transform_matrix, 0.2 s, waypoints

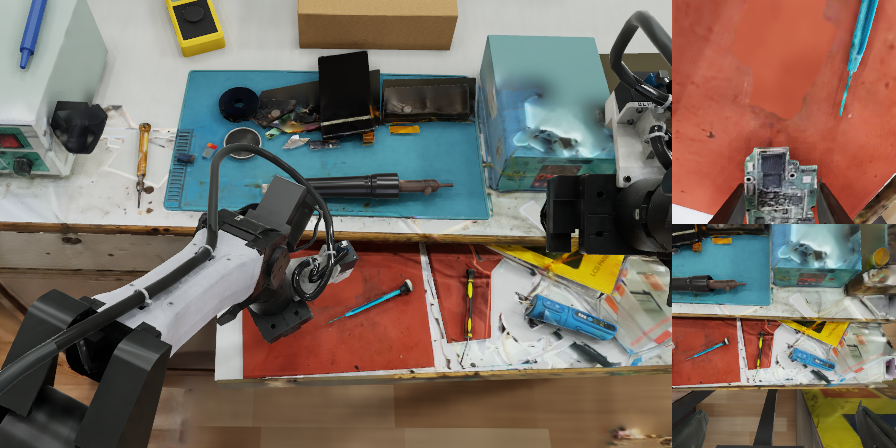R 278 -253 314, 46 0 -89, 1 -100 1, 92. L 278 57 28, 5 -13 -99, -87 -50 2, 43. Camera 6 -2 837, 45 -1 -89, 0 -100 1
right matrix: 0.888 0.010 0.459 0.278 0.013 -1.000 -0.002 -0.253 0.459 0.008 -0.888 0.314; gripper: 0.092
left matrix: 0.494 -0.868 0.048 0.278 -0.858 -0.496 -0.133 0.057 0.139 0.025 -0.990 0.028; gripper: 0.043

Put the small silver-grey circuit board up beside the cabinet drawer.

right matrix: 0.888 0.010 0.460 0.278 0.013 -1.000 -0.002 -0.253 0.460 0.008 -0.888 0.315
left matrix: 0.484 -0.870 0.097 0.287 -0.853 -0.494 -0.169 0.051 0.195 -0.001 -0.981 0.047; gripper: 0.000
